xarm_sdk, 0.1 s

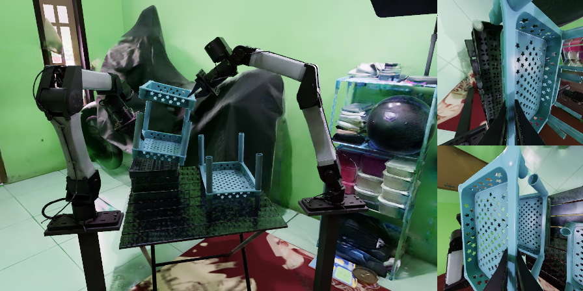R 260 56 342, 34 72 -61, -2 -64 -77, 12. L 275 254 184, 19 -46 -87, -1 -89 46, 12. Camera -832 102 504, 94 -13 -31, -13 -99 0
right.set_servo_cartesian([259.8, 55.8, 342.4, -128.2, -11.8, -16.4])
right.set_gripper_position(111)
left.set_servo_cartesian([275.1, 253.8, 183.6, 151.9, -10.1, 4.5])
left.set_gripper_position(107)

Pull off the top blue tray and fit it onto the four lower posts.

right.set_servo_cartesian([261.2, 58.3, 349.1, -126.4, -11.6, -16.4])
right.set_gripper_position(4)
left.set_servo_cartesian([274.1, 256.0, 182.2, 152.5, -10.0, 4.4])
left.set_gripper_position(0)
